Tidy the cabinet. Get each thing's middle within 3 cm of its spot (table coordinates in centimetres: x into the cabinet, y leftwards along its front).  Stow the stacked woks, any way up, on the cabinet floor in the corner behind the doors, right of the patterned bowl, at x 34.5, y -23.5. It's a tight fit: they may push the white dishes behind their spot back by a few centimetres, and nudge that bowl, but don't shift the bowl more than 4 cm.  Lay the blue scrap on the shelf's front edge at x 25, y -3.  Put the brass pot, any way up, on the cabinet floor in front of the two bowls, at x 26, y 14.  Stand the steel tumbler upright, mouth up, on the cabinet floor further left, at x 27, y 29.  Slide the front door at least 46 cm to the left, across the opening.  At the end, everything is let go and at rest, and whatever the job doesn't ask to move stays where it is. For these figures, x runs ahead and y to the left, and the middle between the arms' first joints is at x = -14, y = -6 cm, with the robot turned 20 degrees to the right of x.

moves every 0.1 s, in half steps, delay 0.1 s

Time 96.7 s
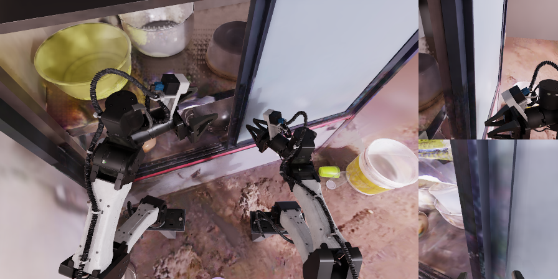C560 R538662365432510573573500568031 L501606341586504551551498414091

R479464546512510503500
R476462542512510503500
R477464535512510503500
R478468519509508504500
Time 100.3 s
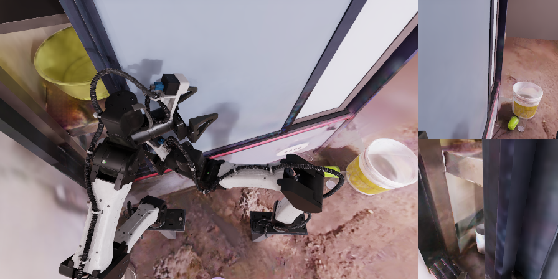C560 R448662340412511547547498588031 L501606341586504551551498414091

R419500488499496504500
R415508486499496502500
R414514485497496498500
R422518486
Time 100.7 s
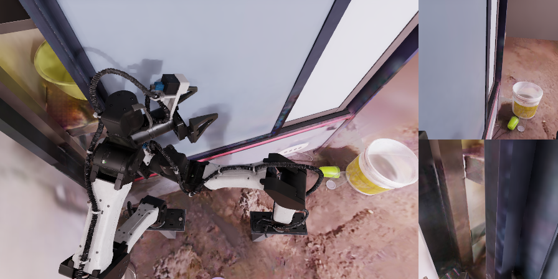C560 R436662336411511544544498590031 L501606341586504551551498414091

R420520487498498496500
R419524484498498496500
R438524492
R441524494498500496500
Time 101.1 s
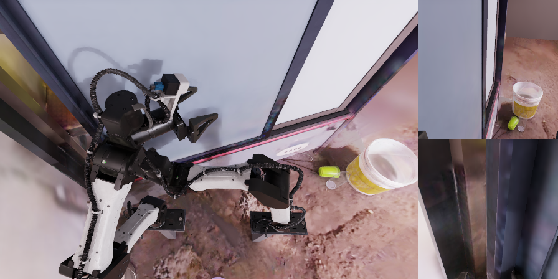C560 R424662332409511541541498591031 L501606341586504551551498414091

R445526492498498496500
R453526495
R452524496
R455524496
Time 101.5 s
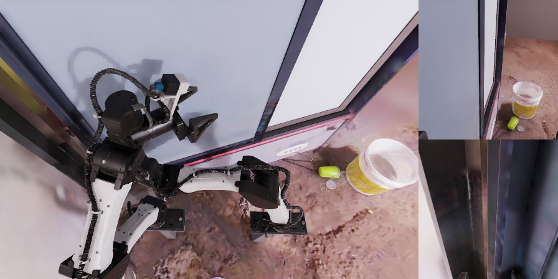C560 R419662330409512540540498592031 L501606341586504551551498414091

R461524498498500499500
R464524500
R468522500
R473522501
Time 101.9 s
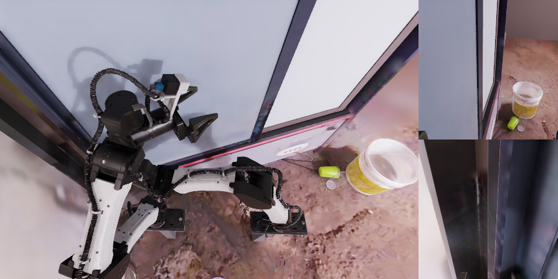C560 R415662329409512539539498592031 L501606341586504551551498414091

R476522503
R483522503
R489508502499498504500
R493496500500498507500
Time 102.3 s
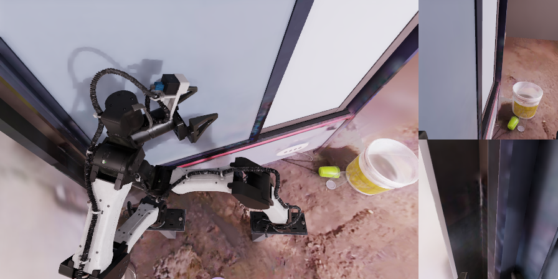C560 R414662329408512538538498592031 L501606341586504551551498414091

R493496500500498507500
R493496500500498507500
R493496500500498507500
R493496500500498507500
R493496500500498507500
R493496500500498507500
R493496500500498507500
R493496500500498507500
R493496500500498507500
R493496500500498507500
R494496501
R494496501
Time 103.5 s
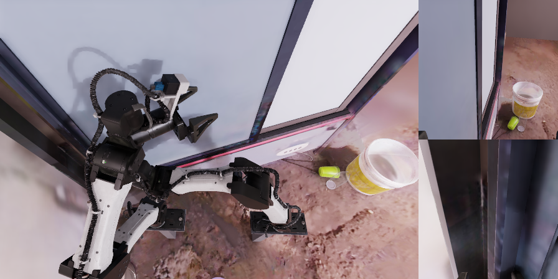C560 R414662328408511538538498593031 L501606341586504551551498414091

R496496502
R496496502
R496496502
R496496502
R496496502
R496496502
R496496502
R496496502
R508490498501500506500
R521482495502500508500
R536478490502500508500
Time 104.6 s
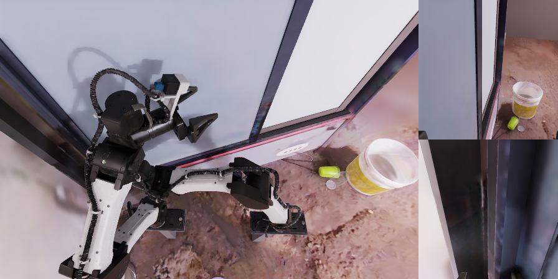C560 R414662328408509537537499593031 L501606341586504551551498414091

R551476486
R564464488501504506500
R570448489502508508500
R573452492500510507500
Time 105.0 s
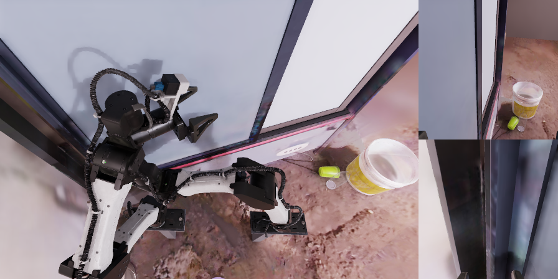C560 R420664327408509537537499593031 L501606341586504551551498414091

R577464489499510504500
R573478489499512502500
R566484491497512501500
R555484494499512502500
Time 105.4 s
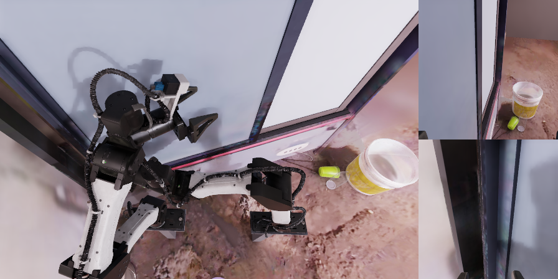C560 R429662325408508538538500593031 L501606341586504551551498414091

R548486496500512500500
R542486499500510500500
R537484499500510500500
R531484501500510500500
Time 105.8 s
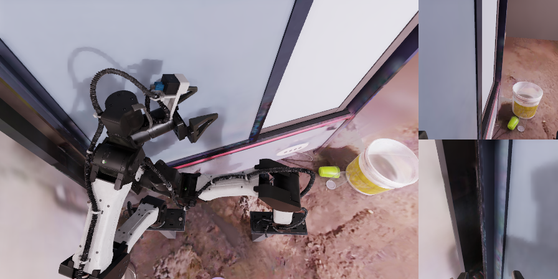C560 R433662324408508539539500592031 L501606341586504551551498414091

R526484501500510500500
R517490504499508497500
R508498506501508496500
R508498506501508496500
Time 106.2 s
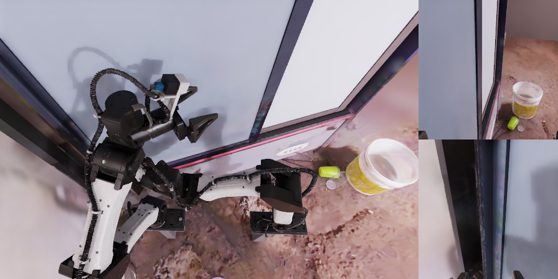C560 R433662324408507539539500592031 L501606341586504551551498414091

R510498507501508496500
R508498506501508496500
R508496506501508496500
R510496507501508496500
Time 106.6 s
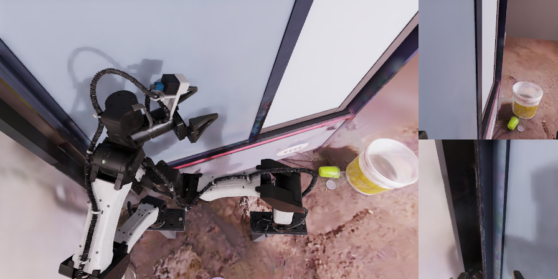C560 R433662324408507539539500592031 L501606341586504551551498414091

R510496507501508496500
R508498506501508496500
R510498507501508496500
R510496507501508496500
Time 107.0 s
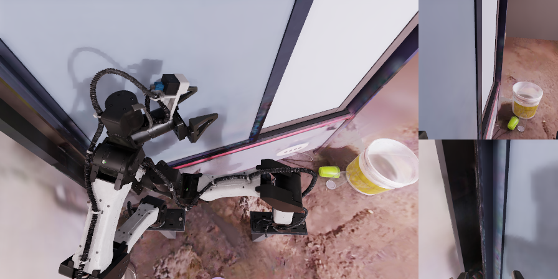C560 R433662324408507539539500592031 L501606341586504551551498414091

R510496507501508496500
R510498507501508496500
R508498506501508496500
R510498507501508496500
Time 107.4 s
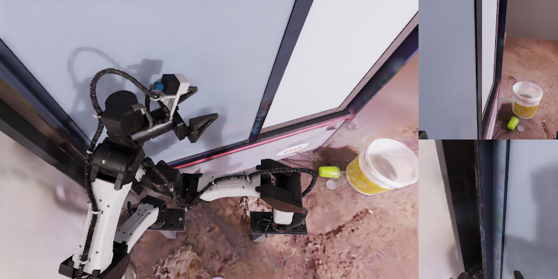C560 R433662324408507539539500592031 L501606341586504551551498414091

R510496507501508496500
R510496507501508496500
R510498507501508496500
R510498507501508496500
R510496507501508496500
R510498507501508496500
R510498507501508496500
R508498506501508496500
R508498506501508496500
R510496507501508496500
done
